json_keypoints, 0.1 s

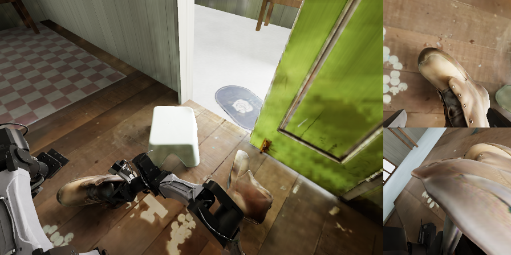R 218 226 170, -26 90 -35, 80 -1 -60, 14. L 239 401 297, 36 25 -90, 84 -51 19, 92. Camera -47 -63 859, 67 -1 -75, 0 -100 1
{"right": {"points": [248.5, 117.9, 211.7, 204.4, 226.3, 180.3, 231.2, 226.1, 160.0]}, "left": {"points": [195.6, 370.7, 404.7, 285.6, 372.2, 307.7, 191.7, 429.0, 286.0]}}

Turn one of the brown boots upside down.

{"right": {"points": [210.0, 108.2, 175.8, 185.6, 217.6, 131.9, 203.4, 216.2, 123.0]}, "left": {"points": [195.5, 370.6, 404.8, 285.6, 372.1, 307.8, 191.7, 429.1, 286.0]}}
